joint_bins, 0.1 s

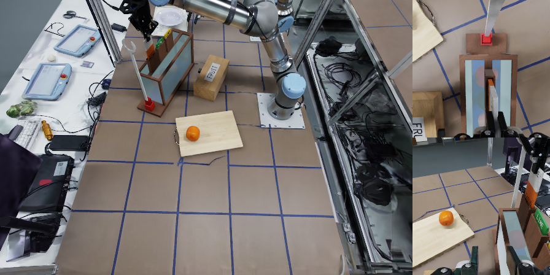R joints 109 -81 102 -160 -51 -31, 519 132 390, 32 79 -52, 93 -37 1, 34. L joints -86 -123 -36 -110 90 -64, 710 289 398, 0 0 -100, 93 -36 0, 6. Camera 457 1128 1017, -2 -49 -87, -100 -2 4

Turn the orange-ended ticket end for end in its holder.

128 128 128 128 128 128 100 130 138 109 130 117 132 0
